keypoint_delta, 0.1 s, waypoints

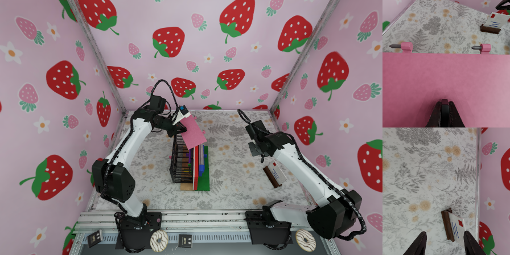R 347 659 403, 36 80 48, 90 -43 4, 44. L -33 602 470, 72 66 23, 37 -8 -93, 8. Camera 878, 0 78 62, 100 0 0

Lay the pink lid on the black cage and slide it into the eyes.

R536517485502522440508517459 L484506463484517485495514472
